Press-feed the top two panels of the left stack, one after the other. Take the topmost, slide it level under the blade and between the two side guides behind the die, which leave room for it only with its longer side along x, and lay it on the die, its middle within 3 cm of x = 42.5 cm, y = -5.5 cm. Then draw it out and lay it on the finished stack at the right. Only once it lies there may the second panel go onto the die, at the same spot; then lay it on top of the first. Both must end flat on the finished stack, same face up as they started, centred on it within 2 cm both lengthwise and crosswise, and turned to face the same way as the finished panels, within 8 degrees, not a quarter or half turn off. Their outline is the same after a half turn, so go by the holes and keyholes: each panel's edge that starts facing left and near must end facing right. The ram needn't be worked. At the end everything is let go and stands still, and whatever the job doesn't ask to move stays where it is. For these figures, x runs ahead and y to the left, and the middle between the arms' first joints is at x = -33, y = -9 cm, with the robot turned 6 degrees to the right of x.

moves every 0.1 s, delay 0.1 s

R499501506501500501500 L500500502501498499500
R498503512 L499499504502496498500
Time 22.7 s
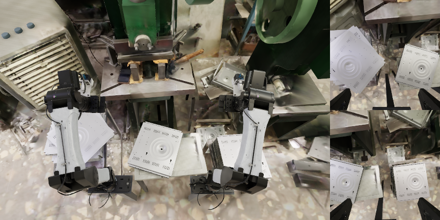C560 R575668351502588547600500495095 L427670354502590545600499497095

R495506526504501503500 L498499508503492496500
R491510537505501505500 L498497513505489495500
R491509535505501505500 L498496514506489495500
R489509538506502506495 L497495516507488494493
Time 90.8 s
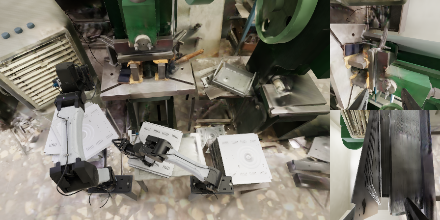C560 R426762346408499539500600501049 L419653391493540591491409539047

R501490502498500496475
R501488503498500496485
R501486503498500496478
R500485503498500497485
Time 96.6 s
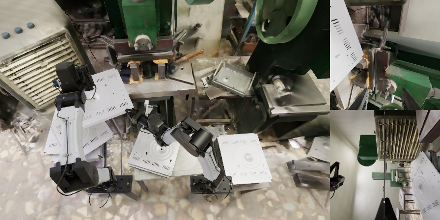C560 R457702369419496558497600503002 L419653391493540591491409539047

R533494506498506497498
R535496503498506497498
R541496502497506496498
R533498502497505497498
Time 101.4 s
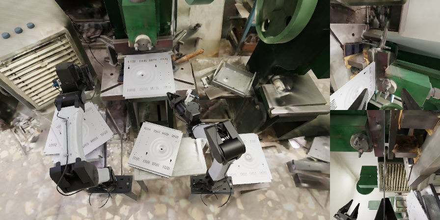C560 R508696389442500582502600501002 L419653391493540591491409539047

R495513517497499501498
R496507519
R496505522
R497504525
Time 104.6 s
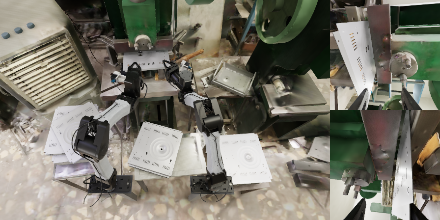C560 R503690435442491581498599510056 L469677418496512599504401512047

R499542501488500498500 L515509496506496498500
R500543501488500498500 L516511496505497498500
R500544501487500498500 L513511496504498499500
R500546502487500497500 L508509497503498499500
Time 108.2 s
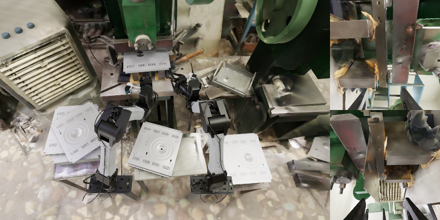C560 R515706426441505580501600494056 L478701422490506599502400506047

R529469481507488504500 L500493528505501497500
R534469479507488504500 L499496526503501498500
R533468476507487503500 L499500523
R530470473506485503500 L500501522
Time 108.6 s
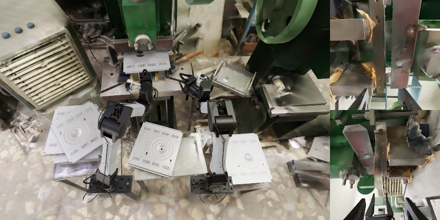C560 R530705422434502575498600496056 L477700430490502599500400502047

R529472470506485502495 L501501518500502499460
R528474468506485501495 L501503514499502500460
R526476467505485500500 L501505511498502500473
R525477465505485500500 L501504509498502500494
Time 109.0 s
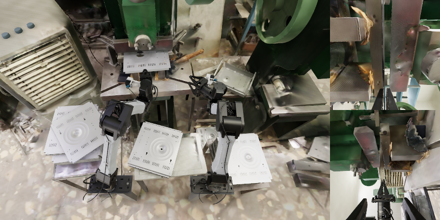C560 R543703415427499568496600496052 L477700433490501599500400501003

R525478463505485499500 L500501508
R524480462504485499500 L500500507
R523482460504485498500 L500500506
R522484459503486498500 L500500506
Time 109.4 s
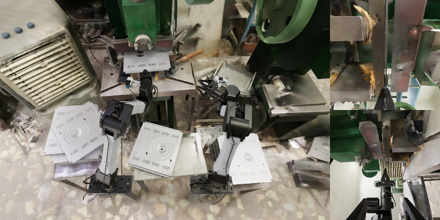C560 R554702406420498560496600497052 L477700434491502600499400502002

R516485464503488498500 L500500505
R510485471503489498496 L501499503
R506485476503491498496 L501498501501500501499
R501485483503493498500 L501488499504500500499
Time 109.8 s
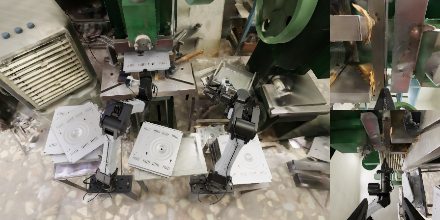C560 R560701398415498552496600497048 L477700435491502600499400502002

R500486488502495498500 L501478497507500499499
R498486493502497498500 L501466488511500497499
R498486495502498499500 L502454480515500495499
R499487496 L501452479515500495499
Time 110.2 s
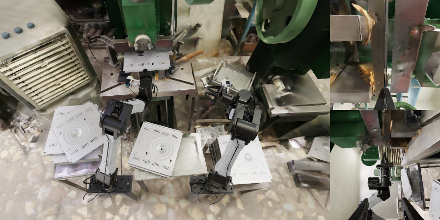C560 R560701396413499549497600497048 L477700435491502600499400502002

R499488497 L500448468515499494499
R500489498 L502445457516500494499
R500491498 L503443452516500493499
R500496499 L503445450516499493499
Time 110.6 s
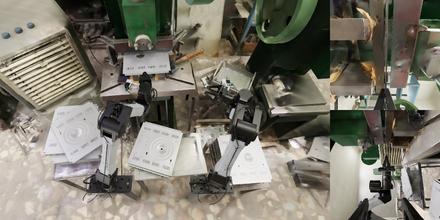C560 R560698395413498548498600499048 L478700425493502600500400502002

L502447449516499492499
L499449447516498491499
L498451446515498491499
L498452447515498490499
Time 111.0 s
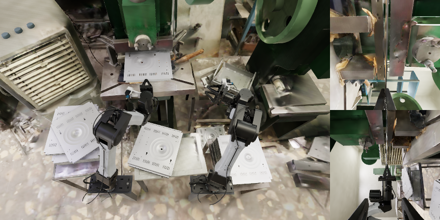C560 R560697395413498548498600499048 L480699411494502600501400502002

L497454447515498490499
L496456447514497490499
L495457448514497489499
L494459448513497489499
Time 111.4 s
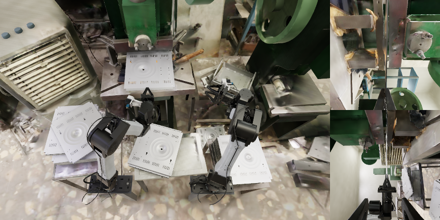C560 R560697395413498548498600499048 L482699396496502600502400502002

L493460448513498489499
L493461448512499489499
L492462454512500488499
L491458457513505486499
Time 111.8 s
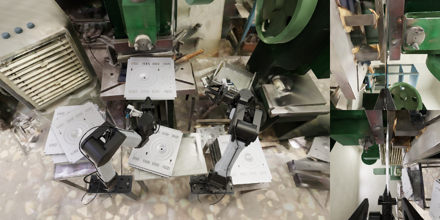C560 R560697395413498548498600499048 L484699381499503600504400503002

L491457458514510486499
L491456463515516486499
L495454470516521486499
L500453479516525487499
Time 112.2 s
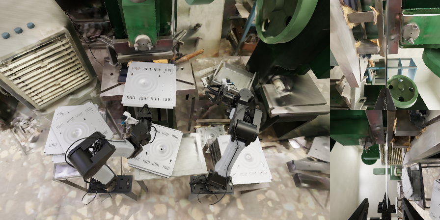C560 R560697395413498548498600499048 L481698371508502600504400501002

L502452486517527488499
L502454488516527490499
L505458488516528492499
L508461486515530493499
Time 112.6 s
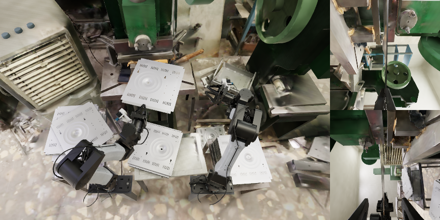C560 R560697395413498548498600499048 L478695370531498595501400498002

L509463485515530494499
L508464485514530495499
L507465486514530496499
L506471488512530497499
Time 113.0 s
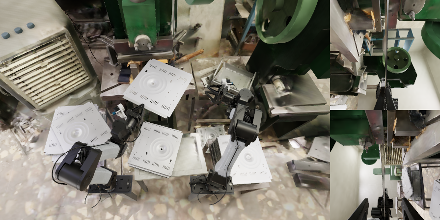C560 R560697395413498548498600499048 L477696371552500585501400499002

L506476491511530498499
L506478494510531498499
L506475495510531497499
L508469493512525496499
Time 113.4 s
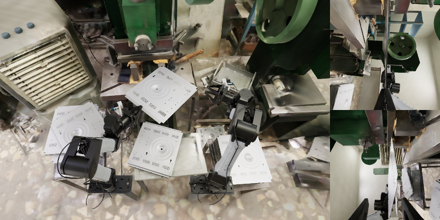C560 R560697395413498548498600499048 L474702373571507570501400508002

L508469491513525497499
L506471491512524497499
L502475494512522497499
L502475494512516498499
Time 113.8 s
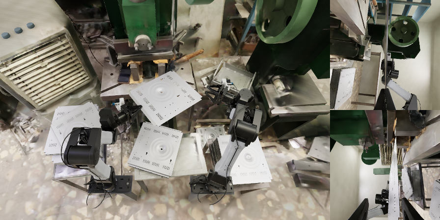C560 R560697395413498548498600499048 L474703373584505555500401510002

L503475493512515498499
L502476493512515498499
L499479497510516498499
L498482497509514499499
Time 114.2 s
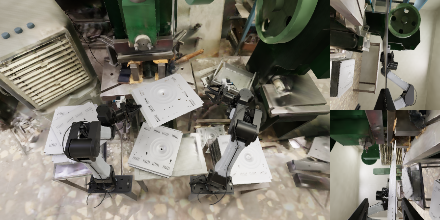C560 R560697395413498548498600499048 L474703373590503543499401510002

L499482496509513499499
L500483494509513499499
L501484494508510499499
L501484495508506500499
